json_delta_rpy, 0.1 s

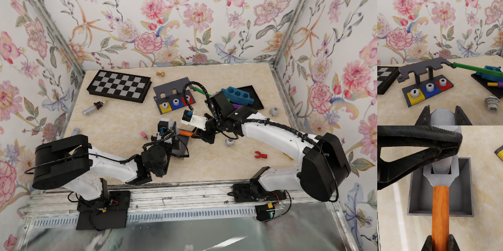R 205 -63 147, 18 63 -75, 96 -28 -1, 16. L 229 25 192, 98 -22 -1, -22 -98 0, 27. Camera -183 -39 834, 53 0 -85, -5 -100 -3

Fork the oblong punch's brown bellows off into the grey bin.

{"right": {"position": {"x": 0.8, "y": 0.2, "z": -7.8}, "rotation": {"roll": -0.8, "pitch": 1.3, "yaw": 0.0}, "grip": 0.00}, "left": {"position": {"x": -0.2, "y": 0.1, "z": -0.8}, "rotation": {"roll": -0.1, "pitch": 0.1, "yaw": -0.2}, "grip": 0.00}}
